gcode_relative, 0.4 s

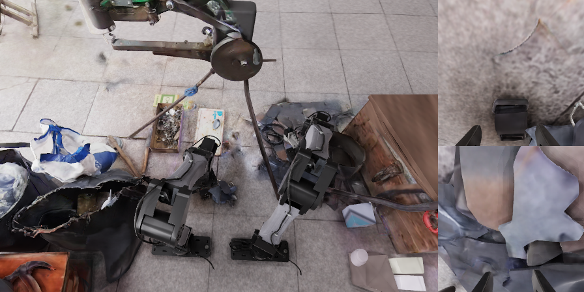R 320 -278 57, -2 1 -100, 39 -92 -2, 39. L 212 82 32, -3 1 -100, 42 -91 -2, 54. Camera -96 10 965, 46 1 -89, 5 -100 1

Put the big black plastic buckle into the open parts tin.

T1 G91 G1 X-29.3 Y15.8 Z33.6 A-0.3 B-3.1 C0.1 S47.8
T2 G91 G1 X-0.1 Y-0.7 Z-6.8 A-0.1 B-0.1 C0.0 S52.7
